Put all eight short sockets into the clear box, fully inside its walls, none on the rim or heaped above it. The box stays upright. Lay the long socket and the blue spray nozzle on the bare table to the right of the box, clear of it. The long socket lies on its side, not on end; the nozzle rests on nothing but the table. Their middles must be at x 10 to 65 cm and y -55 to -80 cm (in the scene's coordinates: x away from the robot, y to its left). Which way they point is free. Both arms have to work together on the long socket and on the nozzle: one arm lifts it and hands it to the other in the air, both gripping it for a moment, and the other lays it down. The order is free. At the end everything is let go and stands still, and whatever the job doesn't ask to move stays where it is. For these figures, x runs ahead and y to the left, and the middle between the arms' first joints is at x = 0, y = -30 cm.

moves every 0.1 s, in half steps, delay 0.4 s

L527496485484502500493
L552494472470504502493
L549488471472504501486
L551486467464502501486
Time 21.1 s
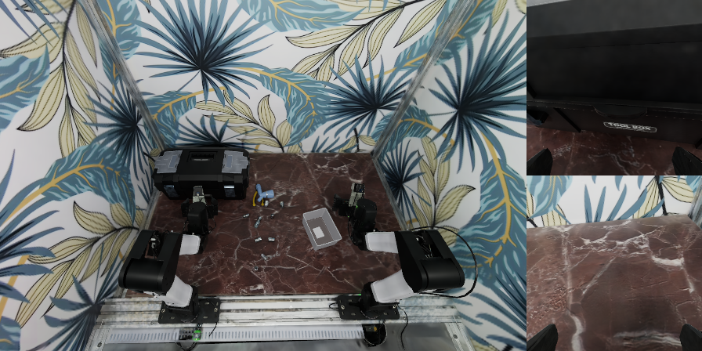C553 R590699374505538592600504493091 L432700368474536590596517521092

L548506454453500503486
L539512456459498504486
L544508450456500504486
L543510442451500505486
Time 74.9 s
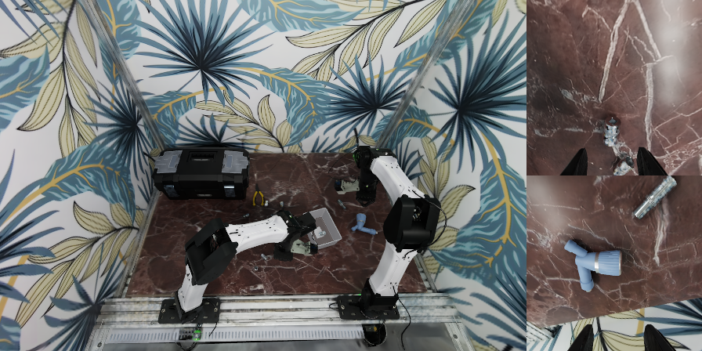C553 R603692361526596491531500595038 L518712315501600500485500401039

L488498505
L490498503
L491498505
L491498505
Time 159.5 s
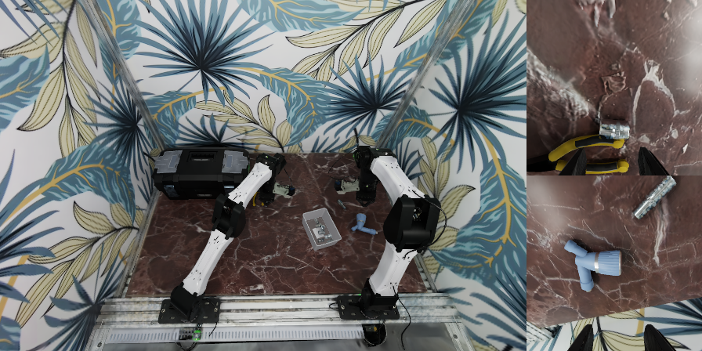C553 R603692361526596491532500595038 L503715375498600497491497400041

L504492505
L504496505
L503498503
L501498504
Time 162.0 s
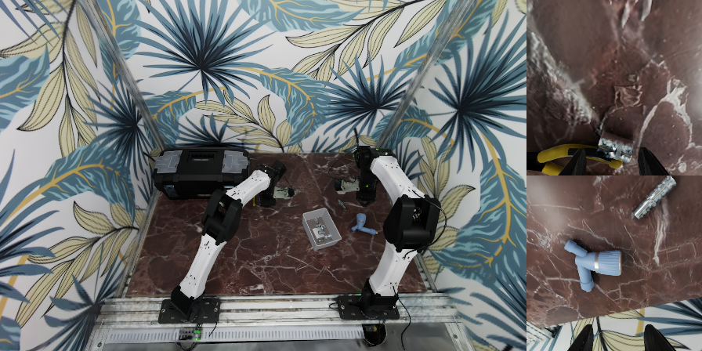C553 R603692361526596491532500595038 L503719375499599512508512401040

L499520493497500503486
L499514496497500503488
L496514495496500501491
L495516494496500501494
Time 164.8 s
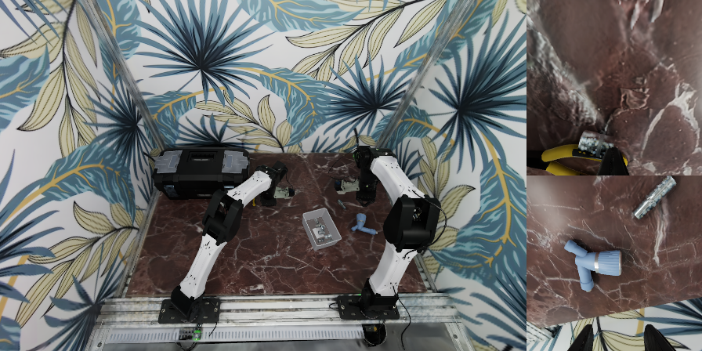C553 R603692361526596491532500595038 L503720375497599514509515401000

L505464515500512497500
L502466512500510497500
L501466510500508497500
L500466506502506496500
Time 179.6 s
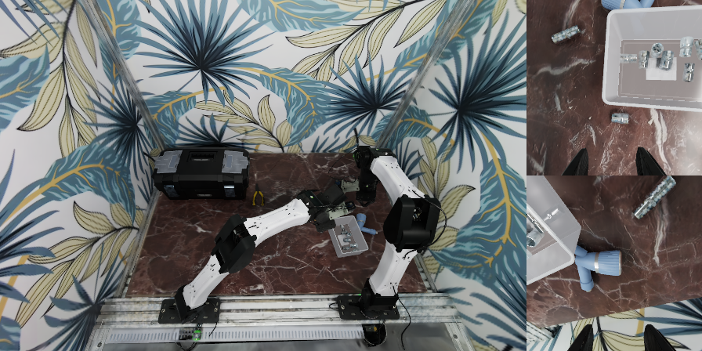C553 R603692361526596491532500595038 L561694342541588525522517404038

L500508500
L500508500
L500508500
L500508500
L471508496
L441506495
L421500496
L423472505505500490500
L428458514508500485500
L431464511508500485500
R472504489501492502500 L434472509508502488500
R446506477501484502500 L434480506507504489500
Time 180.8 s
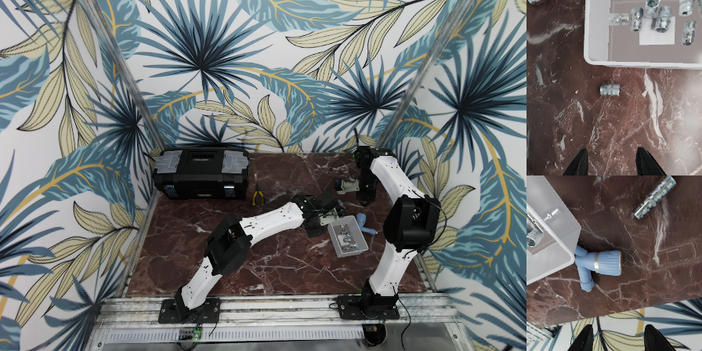C553 R603692361526596491532500595038 L549700338535591522521515403038

R420508468501478502500 L433482505505504490500
R436496481505482503500 L456482506505504490500
R439494484508486503500 L454480505505504490500
R436500481508486503500 L450484503505504493500
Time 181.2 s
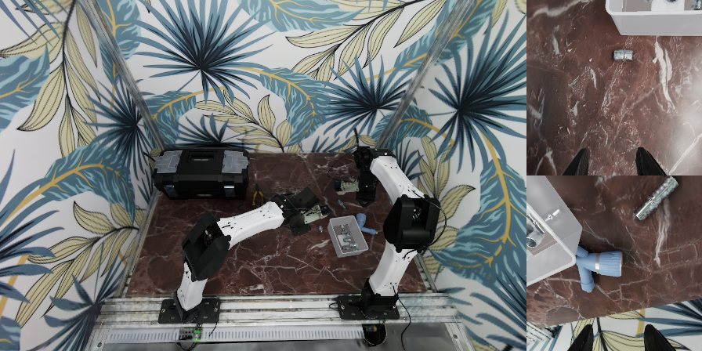C553 R602693360526596491530501595038 L537697338537590523523515404038

R423506471505482503500 L431488499503504495500
R433502480505484503500 L447486503505502493500
R436500481508486503500 L447486503505504493500
R435502479508486503500 L445488500505504493500
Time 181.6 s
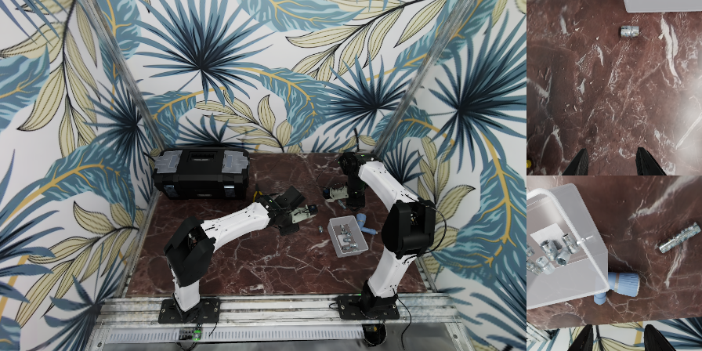C553 R590694355526596493518503598038 L526696338538589523523516404038

R423504471505482503500 L432492497503504495500
R436502481505486503500 L446490501503504495500
R442516481505486503500 L448488500503506495500
R443532480505486503500 L441492495503506495500
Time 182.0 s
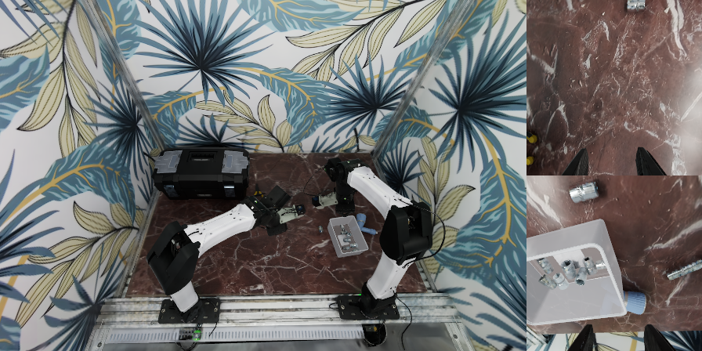C553 R580695351527596496508502600038 L517695337539589524523516404038

R438540477504482502500 L430496492502504496500
R447530487505486503500 L447494493502504496500
R467534499507488505500 L457494492500506497500
R484542506505492503500 L463502490497508497500
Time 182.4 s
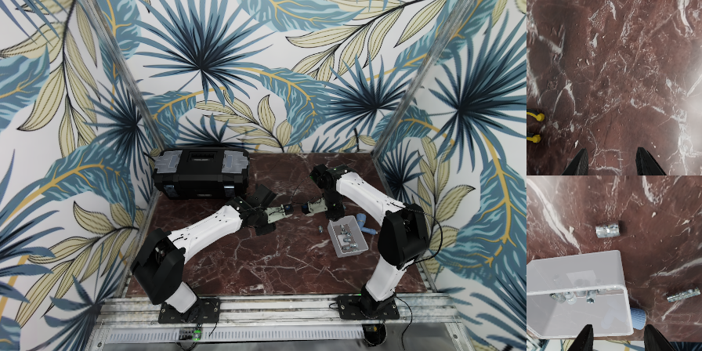C553 R569698346528596498496503600038 L505695337539589525524516404038

R490546503504490502500 L458506488497506500500
R488540508504488502500 L463502487499506498500
R487536509504488502500 L471500488499506498500
R488534508501488502500 L477500488
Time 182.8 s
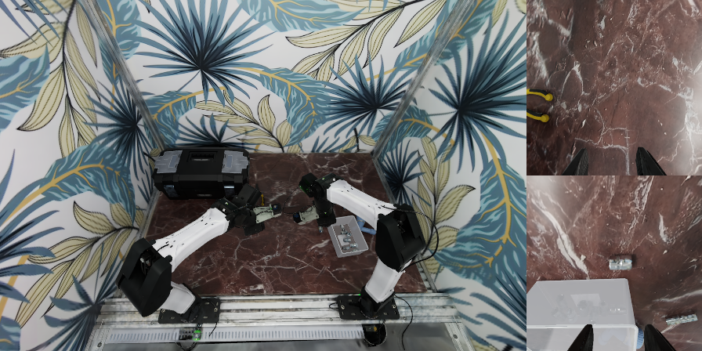C553 R563703343527596501489502599038 L498693338540588527524518405038

R490532506500488500500 L480502488
R491530502500488500500 L480504488
R493530501500490500500 L480504488
R493528501499490498500 L481502490
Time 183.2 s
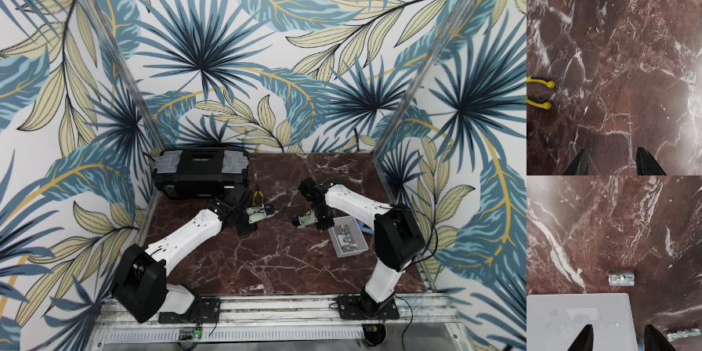C553 R562708343526597503486500599038 L492693337540588526523518404038

R494522502499492498500 L485502489
R494518502499492498500 L491502489
R497514500499494498500 L494504490
R497512500499494498500 L495504491
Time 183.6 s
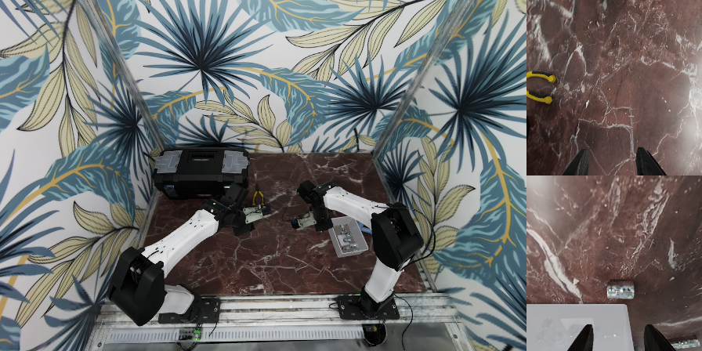C553 R561711343525597504483500599038 L490693337540588526523518404038

R499512498499494498500 L495504491
R499512498499494498500 L498502494
R499510498 L499500496
R500506500
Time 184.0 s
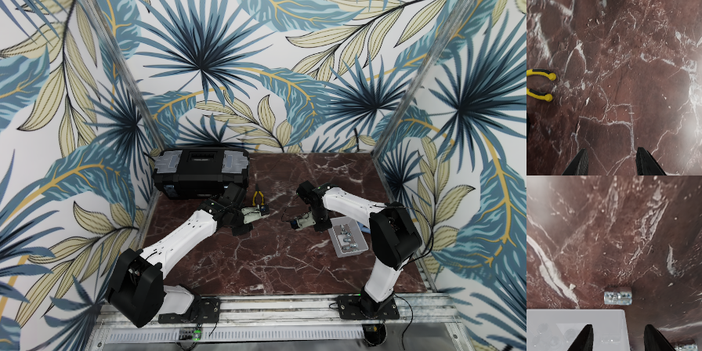C553 R561712344525597505482500598038 L489693337541588526522518404038

hold
hold
hold
hold
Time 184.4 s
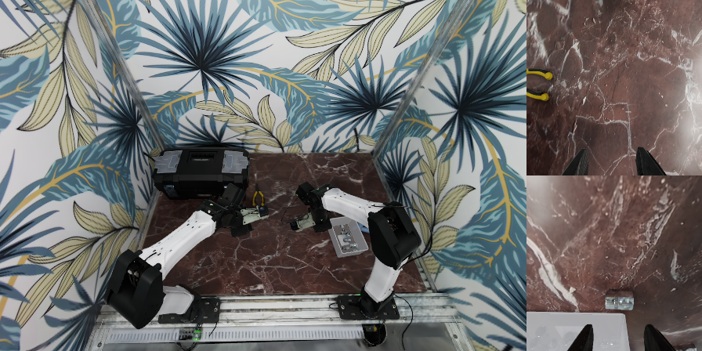C553 R560714344526597505480500598038 L488693336542588525522517404038

R507514502
R513526502500504500500
R515534505
R514530507
R512524511
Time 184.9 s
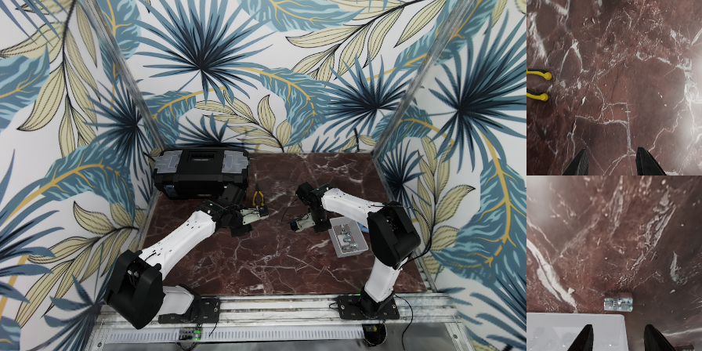C553 R560714344526597505479500598038 L488694336542588524522517404038

R508518512
R506518510
R506518508
R508518506
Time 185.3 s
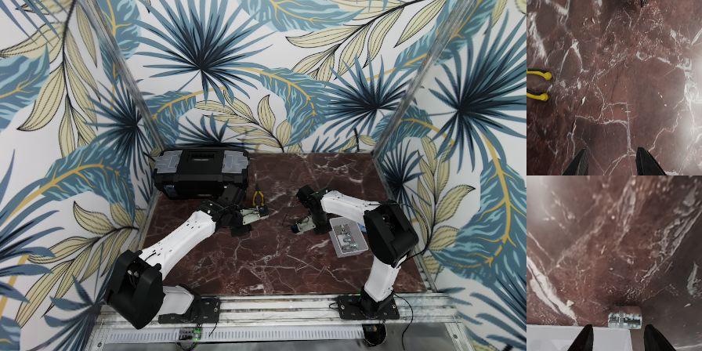C553 R562719343526596504480502598038 L488694336542588524522517404038

R509516508
R508512506
R507506505
R504502505
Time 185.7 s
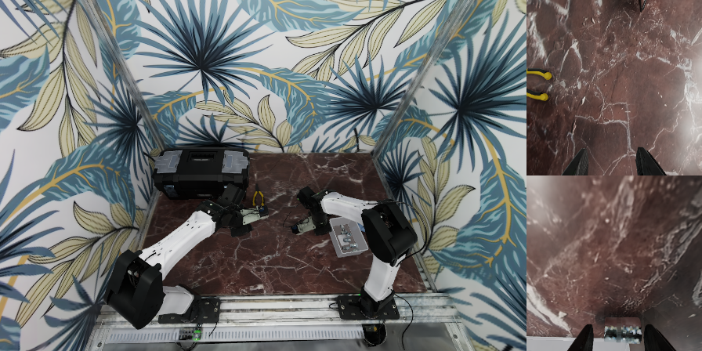C553 R562722343526596505480501598038 L488694336542588524522517404038

R504500505
R504500505502504499493
R505500503502502499493
R505500503502502499486
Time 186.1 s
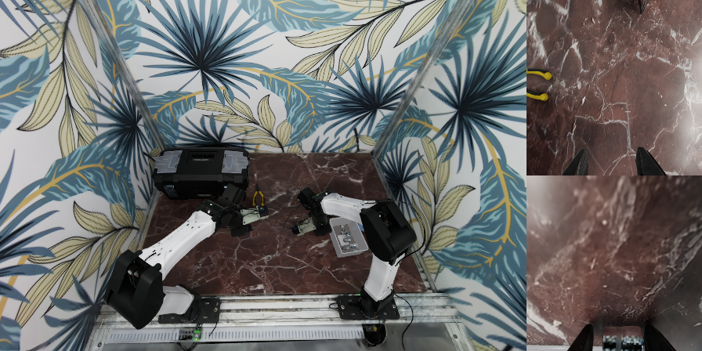C553 R563723344526597505480500598038 L488694336542588524522517404038

R503500503500502500486
R501500502500502500486
R500500500500502500486
R500500500500502500493
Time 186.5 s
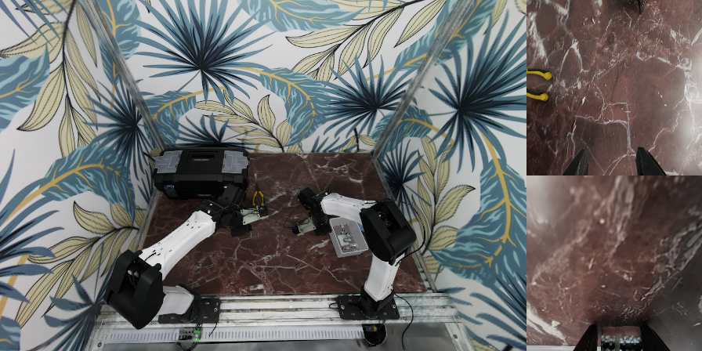C553 R563723344526596505480500598027 L488694336542588524522517404038

R500500500500502500493
R500500500500502500493
hold
hold
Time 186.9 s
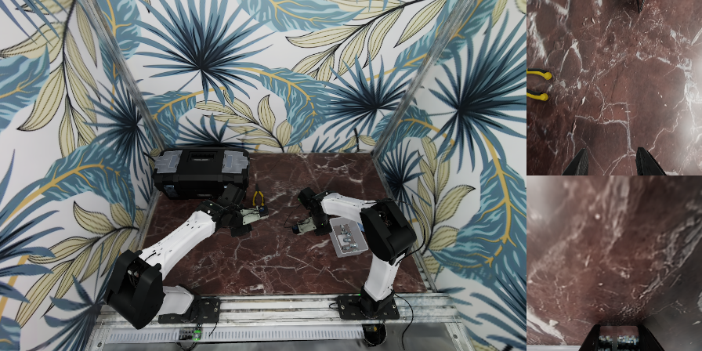C553 R563723344526596505480500598026 L488694336542588524522517404038

hold
R500454500
R500410500
R500368500498502507490
R500342494496502514490
R510334481491504518490
R514342464486502517490
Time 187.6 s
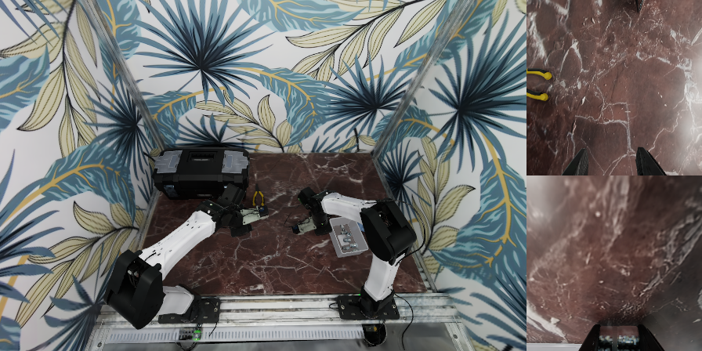C553 R563722344527596505481501598026 L488694336542588524522517404038

R535384439480500517490
R550420420479498515490
R558446414480496514490
R552486419485494516490
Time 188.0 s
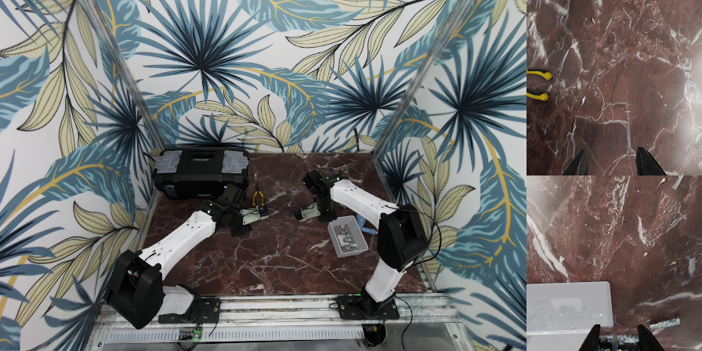C553 R563700349521598507485496599026 L488694336542588524522517404038

R544518426487492516490
R542542432489494518490
R529554457496494520490
R518562474501494523490
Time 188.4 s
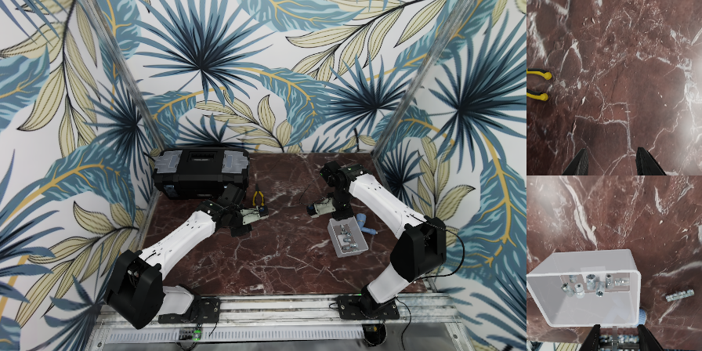C553 R573688340514599499490503599026 L488694336542588524522517404038

R510564487504492523490
R500560497505492522490
R494550505508492519490
R489542509510492518490
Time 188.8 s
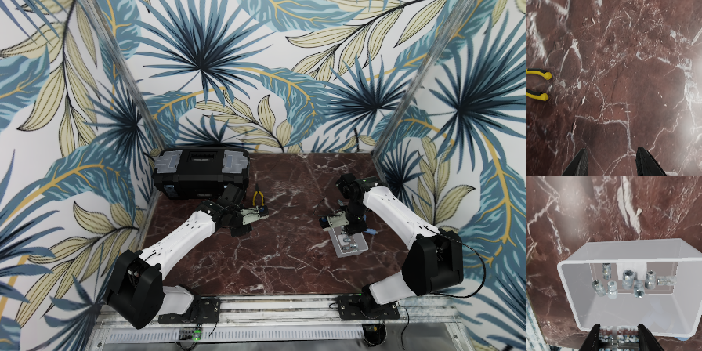C553 R581696329510599489492512599026 L488694336542588524522517404038

R489532509507494515490
R489528509506494513490
R488524508505494512490
R488524502503494510490
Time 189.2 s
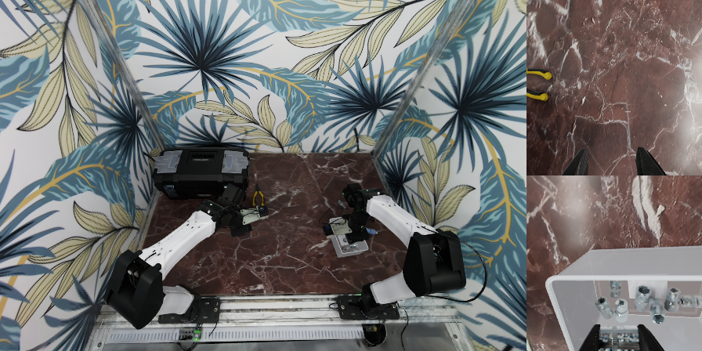C553 R583707326503599487491513599026 L488694336542588524522517404038

R490520501502494509490
R488512502502496509490
R490512501502496509490
R490514501501496510490
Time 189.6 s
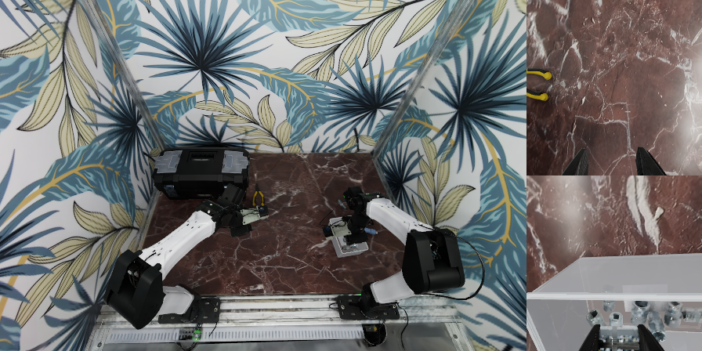C553 R583711327500599488491512599026 L488694336542588524522517404038

R490518498501496510490
R490512498499494508490
R490506498501494507490
R489500499502494506514
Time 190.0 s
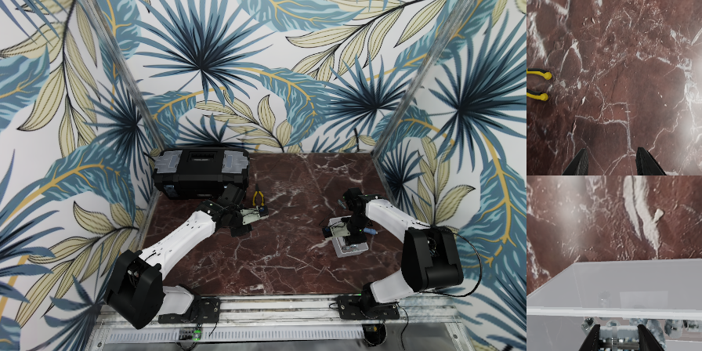C553 R583714328499599488491511599026 L488694336542588524522517404038

R490500498502496506512
R490500498502496506509
R490500498501496507500
R492498497502496506500
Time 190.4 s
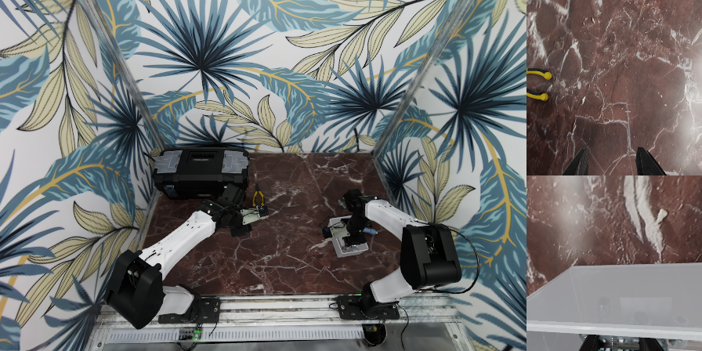C553 R583716328498599488491512599028 L488694336542588525522517404038

R493498498501496504500
R497496500
R498494501
R500494503
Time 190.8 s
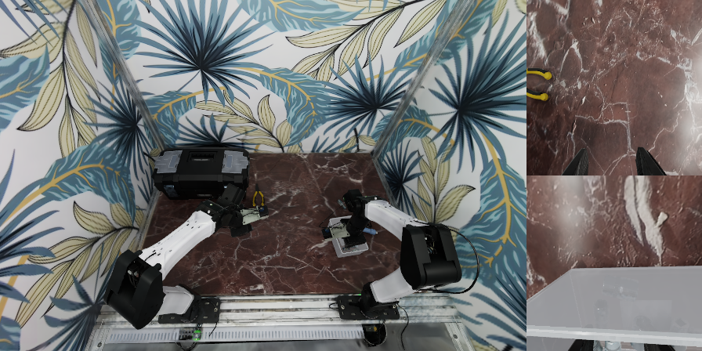C553 R583716327496599488490512599037 L488694336542588525522517404038

R500496503
hold
hold
hold
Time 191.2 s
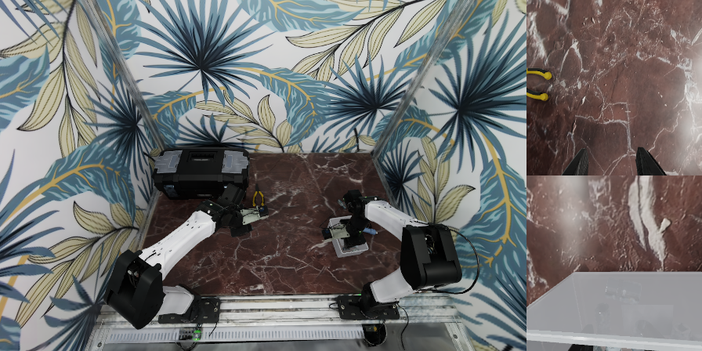C553 R582716327495599488489512599037 L488694336542588525522517404038

R501462504502508499500
R501424510502518499500
R505402525502532496500
R509400529499544493500
R516424534494552492500
R521444540489556491500
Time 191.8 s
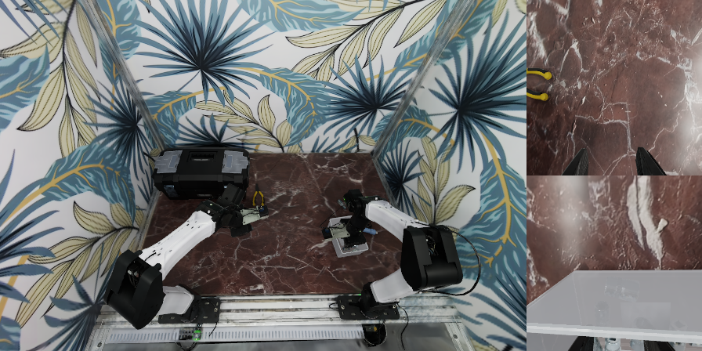C553 R582712329495599490490510599037 L488694336542588525522517404038

R524466553487558490500
R525478563488558489500
R521490543489544491500
R522496547492544491500
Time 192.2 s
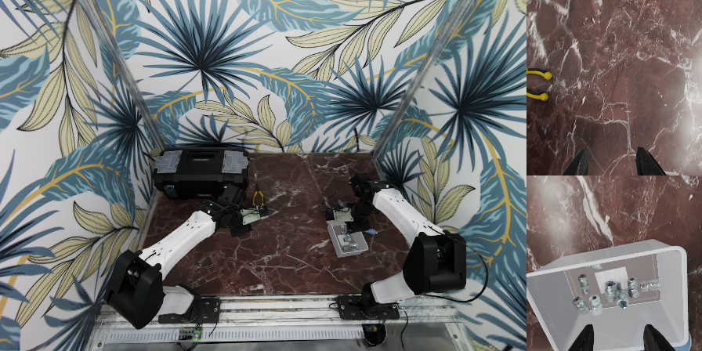C553 R582698337494600497506503600037 L488694336542588525522517404038

R524502553494546492500
R522504550496538493500
R523520554496542493500
R522530560498544491500
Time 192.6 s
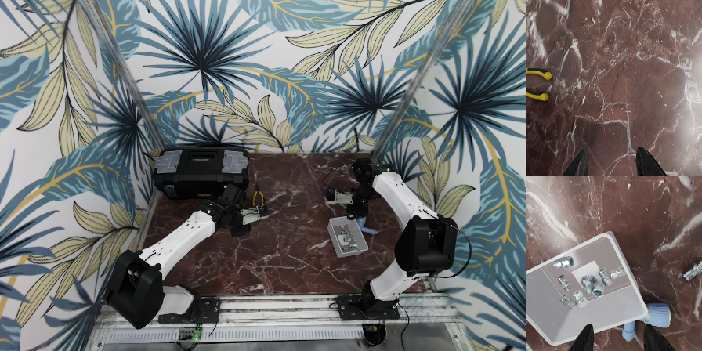C553 R585693347495600496529505595037 L488694336542588525522517404038

R520526554498538491500
R520542557499542493500
R519552560502546493500
R518546555503538492500
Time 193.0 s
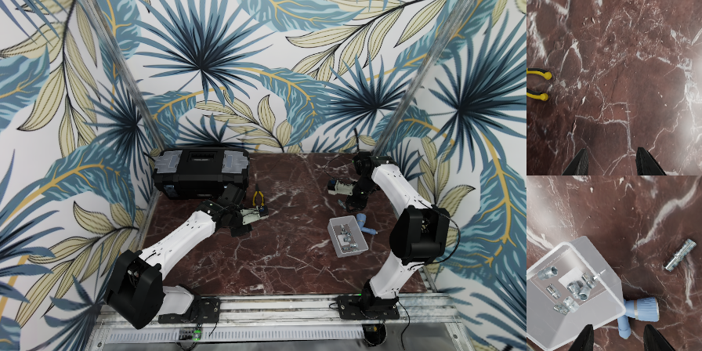C553 R587693356496600496546505589037 L488694336542588525522517404038

R518554555506538492500
R517552551506538492500
R516552552508538494500
R515544542505530493500
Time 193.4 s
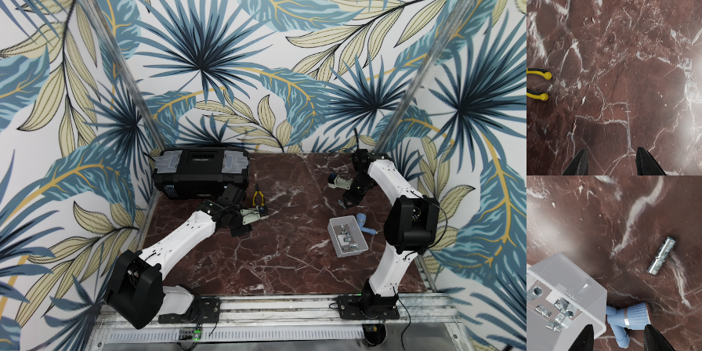C553 R589700364497600495563506577037 L488694336542588525522517404038

R515538540505526493500
R514532538508524494500
R514532538508524494500
R513532534506522495500
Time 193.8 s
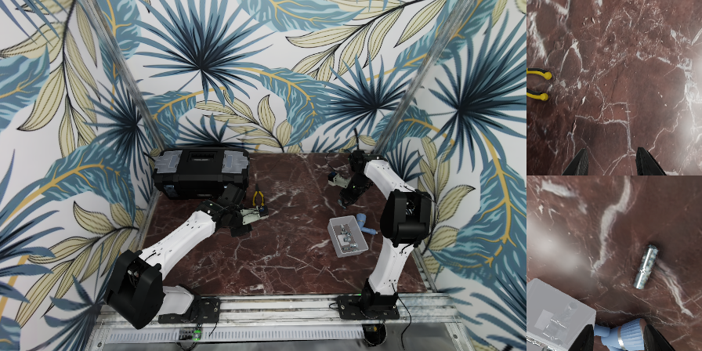C553 R590705368498600495572505569037 L488694336542588525522517404038

R512532529503520495500
R513530528503518495500
R513528528503516495500
R513528528505516493500
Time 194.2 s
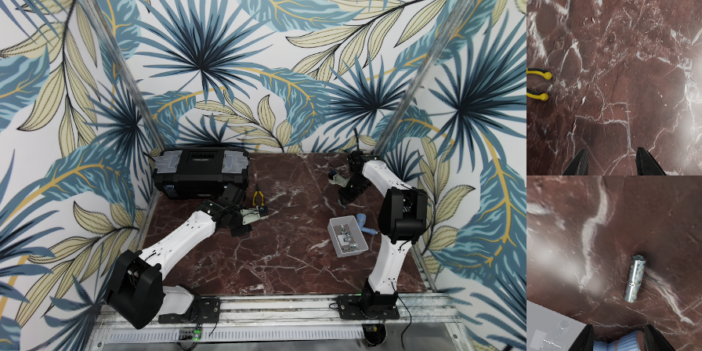C553 R591709371498600497578503562037 L488694336542588525522517404038

R514524525505514493500
R511520522503512495500
R510516518503508495500
R510516515502508496500
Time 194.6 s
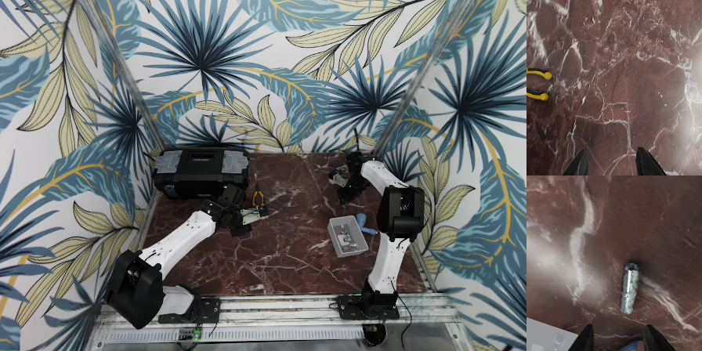C553 R591712373498600498582503557037 L488694336542588525522517404038

R510516515502506496500
R510514515502506496500
R509512513502506496500
R506506508
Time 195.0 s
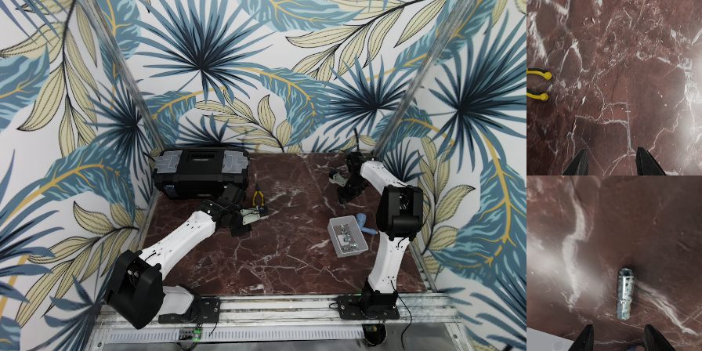C553 R591712374499600499584502555037 L488694336542588525522517404038

R504502505
hold
hold
hold
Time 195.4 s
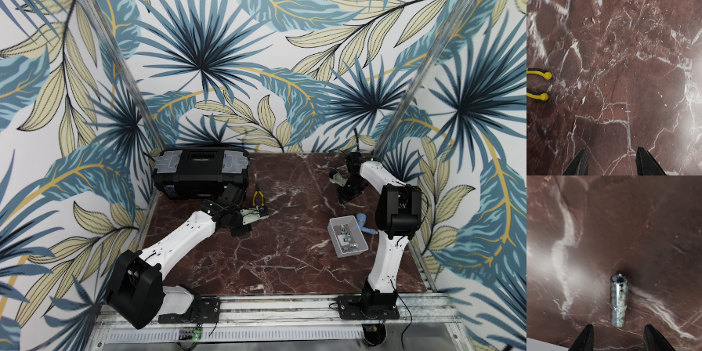C553 R592714375500600499585500553037 L488694336542588525522517404038

hold
R497516497
R499528496
R498538494
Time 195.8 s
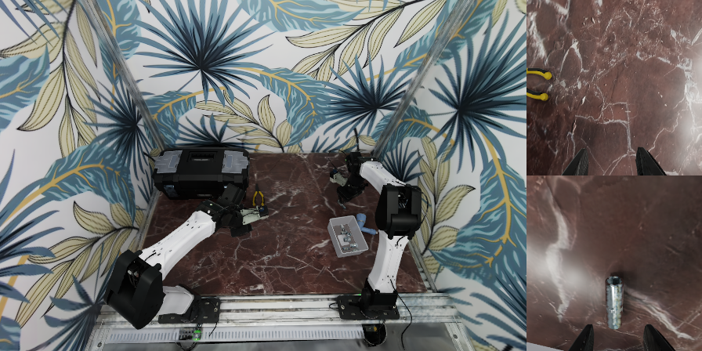C553 R593714376501600500585499552037 L488694336542588525522517404038

R498540488
R498538491
R499532493
R498530494
R498528491
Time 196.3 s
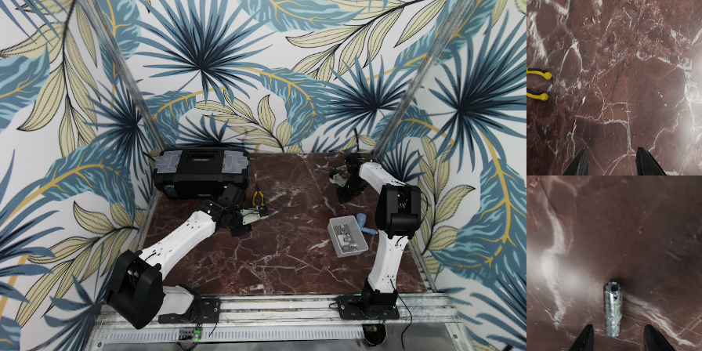C553 R593717376501600501585499552037 L488694336542588525522517404038

R498528488
R498528488
R498524488
R498520488
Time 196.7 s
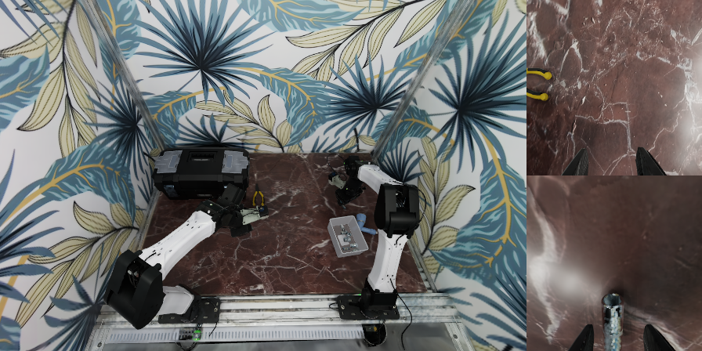C553 R593721377501600501585499552037 L488694336542588525522517404038

R498514488
R498512488
R498512488496498501493
R498512488496498501493
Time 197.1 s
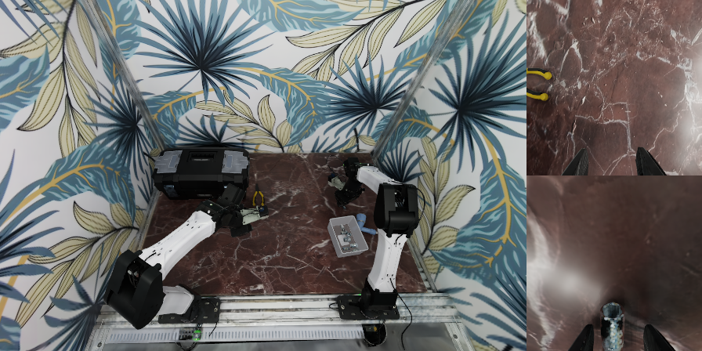C553 R593723377501600501585499552037 L488694336542588525522517404038

R498510488496498501486
R498508491496500501486
R499504496498500501486
R499502496498500501488
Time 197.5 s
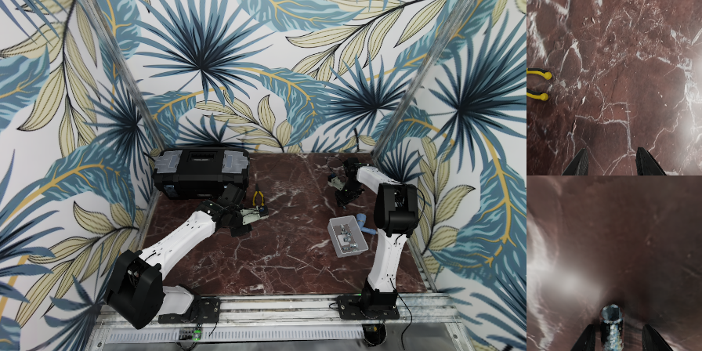C553 R593723376501600501585499552033 L488694336542588525522517404038

R499502496498500501490
R499502496498500501494
R500502497498500501494
R500502497498500501494
